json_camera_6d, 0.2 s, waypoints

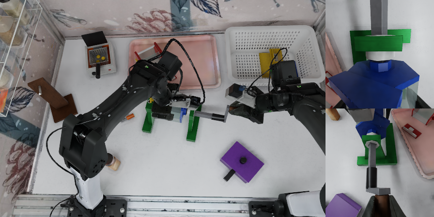R 231 2 791, -63 16 76, 23 -90 37, 20. L 30 -2 849, 30 36 88, -22 93 -31, 76. Camera 905, -8 -40 -91
{"right": {"position": [0.231, 0.002, 0.791], "rotation": [-0.743, -0.412, -0.528, 0.231, -0.898, 0.375], "gripper": 0.020}, "left": {"position": [0.030, -0.002, 0.849], "rotation": [0.929, 0.098, -0.356, -0.215, 0.928, -0.306], "gripper": 0.076}}

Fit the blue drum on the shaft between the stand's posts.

{"right": {"position": [0.222, -0.001, 0.794], "rotation": [-0.739, -0.408, -0.536, 0.225, -0.899, 0.375], "gripper": 0.017}, "left": {"position": [0.030, -0.002, 0.849], "rotation": [0.929, 0.098, -0.356, -0.215, 0.928, -0.306], "gripper": 0.065}}
